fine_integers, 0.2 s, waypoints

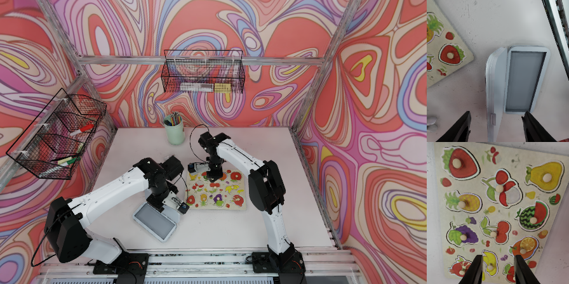R 332 -46 100, -4 13 -99, 100 9 -2, 35. L 191 139 140, 0 0 -100, -83 55 0, 61. Camera -127 -48 895, 65 -1 -76, -1 -100 0
33173,-4579,10049,-20395,-22354,-1073,3501,19129,13871,13967,-14862,27671,74,6062

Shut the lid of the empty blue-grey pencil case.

33147,-4586,9727,-20388,-22366,-839,3586,19185,13864,14054,-14925,27614,-12,6177
